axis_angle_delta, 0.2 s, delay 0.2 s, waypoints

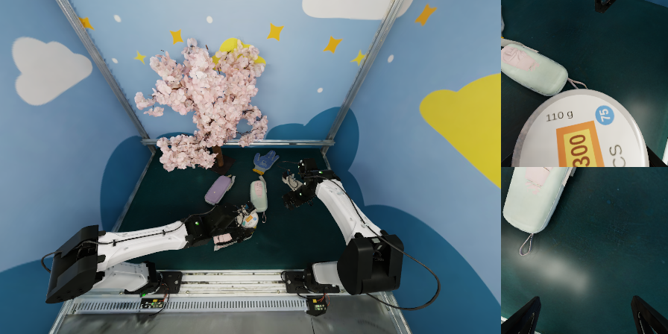R 290 -260 148, 21 12 -97, 50 -87 0, 90. L 199 -53 138, 38 -64 -66, -86 -51 0, 80. Camera -52 -54 803, 63 -2 -78, -1 -100 2

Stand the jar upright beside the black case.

right position: 0.0 0.0 0.0; rotation: 0.35 -0.28 0.89 1.0; gripper: 9.1
left position: -0.6 -5.9 1.1; rotation: -0.88 -0.45 -0.16 2.9; gripper: 7.4
